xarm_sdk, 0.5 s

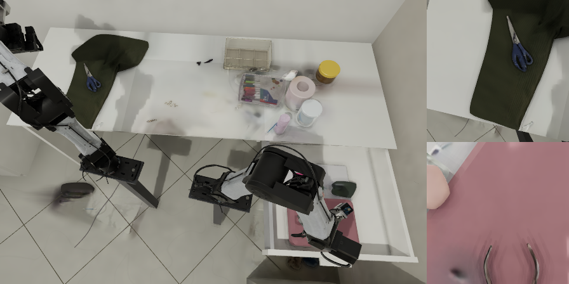R -14 -532 -10, 38 -29 -88, -68 -73 -5, 69. L 195 439 319, 40 18 -90, 41 -91 0, 95. Camera -199 -221 877, 40 10 -91, 24 -97 0
right.set_servo_cartesian([-14.3, -532.4, -10.4, -176.5, -28.5, -44.4])
right.set_gripper_position(620)
left.set_servo_cartesian([195.0, 438.9, 319.1, 179.7, -26.0, 24.4])
left.set_gripper_position(850)

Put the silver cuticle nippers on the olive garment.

right.set_servo_cartesian([-13.1, -543.5, -25.9, -178.7, -29.0, -43.1])
right.set_gripper_position(630)
left.set_servo_cartesian([195.1, 438.6, 319.3, 179.6, -26.0, 24.4])
